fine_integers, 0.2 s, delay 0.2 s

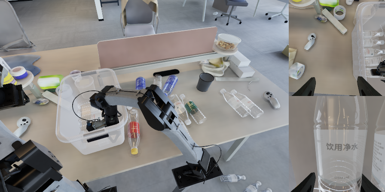R 256 109 44, -32 13 -94, 95 5 -32, 69. L 305 387 339, 54 3 -84, 6 -100 1, 70. Camera -115 45 719, 65 -18 -74, -26 -97 0
25614,10868,4363,-19561,-20129,1892,6915,30488,38708,33921,-29991,-971,-8855,6973

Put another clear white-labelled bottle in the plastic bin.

26528,11221,5395,-19717,-20415,1312,6952,30491,38707,33940,-29973,-952,-8878,7002
